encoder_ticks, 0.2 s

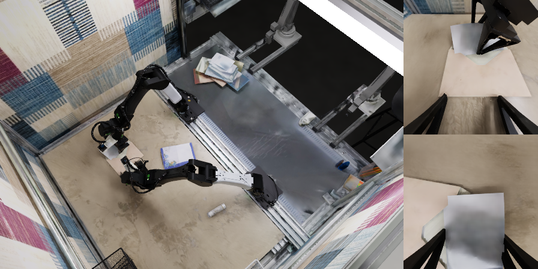R joints -6 108 63 -19 0 -19, 423 -342 22, 44 -4 -90, 20 -97 14, 85. L joints -40 153 124 -15 36 32, 429 -190 13, 5 -82 -57, -100 -6 -1, 85. Camera 485 467 1491, -28 -35 -89, -77 63 0
1984,3273,2768,1831,2045,1836,85,1595,3788,3455,1876,2456,2410,85

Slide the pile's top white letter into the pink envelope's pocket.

1985,3238,2698,1924,2017,1863,72,1595,3791,3460,1864,2456,2400,85
